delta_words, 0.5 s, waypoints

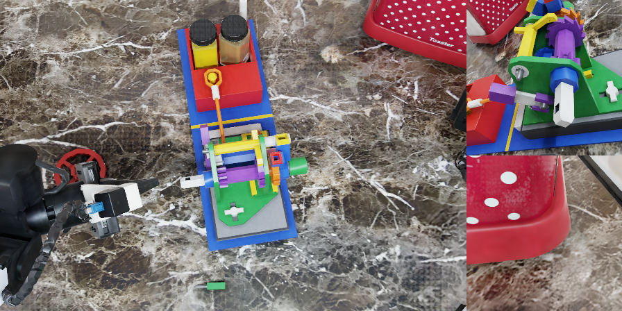R 443 838 425, 36 54 76, 91 -4 -41, 69. L -127 727 234, 88 30 37, 22 43 -88, 0. Camera 853, -1 93 36, 100 1 0

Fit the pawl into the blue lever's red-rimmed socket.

R right 5 near 2 tipright 1 open 1 L right 0 tipaway 0
